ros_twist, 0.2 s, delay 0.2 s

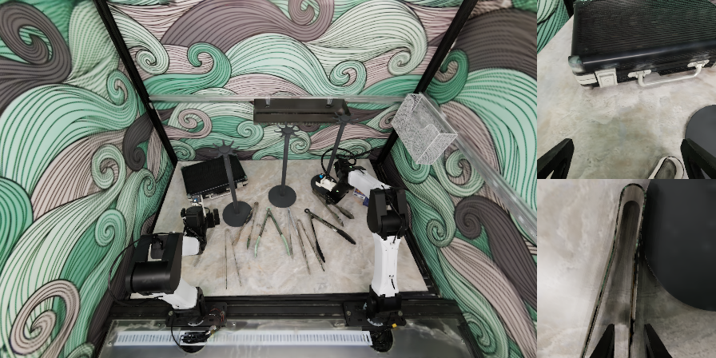R 466 -236 22, 15 16 -97, 70 -71 -1, 25. L 377 343 64, 85 16 -51, 18 -98 -1, 94. Camera -130 60 887, 65 0 -76, 0 -100 0

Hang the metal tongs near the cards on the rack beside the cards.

right_twist: {linear: {x: 0.000, y: 0.000, z: 0.000}, angular: {x: 0.00, y: 0.00, z: 0.00}}
right_gripper: {position: 0.024}
left_twist: {linear: {x: 0.000, y: 0.000, z: 0.000}, angular: {x: 0.00, y: 0.00, z: 0.00}}
left_gripper: {position: 0.094}
